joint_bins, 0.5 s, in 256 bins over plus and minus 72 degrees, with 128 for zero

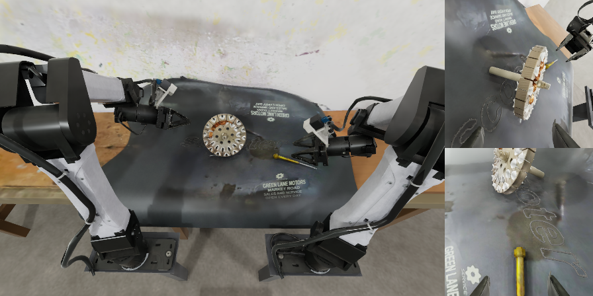R joints -30 109 60 -61 -59 -108, 297 -233 72, 28 83 -48, 94 -35 -5, 50. L joints 10 108 71 -46 67 46, 372 135 128, 20 -90 -39, -74 -40 54, 59. Camera -82 0 553, 62 2 -78, 2 -100 -1

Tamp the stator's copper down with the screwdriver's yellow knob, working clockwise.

128 128 129 128 128 127 142 128 128 128 128 128 128 166
